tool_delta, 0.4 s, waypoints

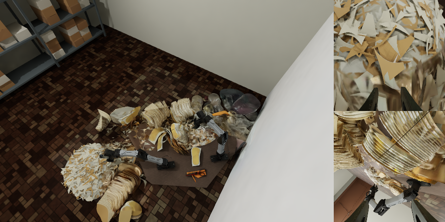R 265 1683 921, -69 72 -3, 55 51 -66, 61. L -635 1829 596, -60 80 4, -6 -10 99, 34. Camera 1973, 0 83 55, 100 0 0

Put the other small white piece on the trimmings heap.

R500500500500500500501 L508504479499503500501
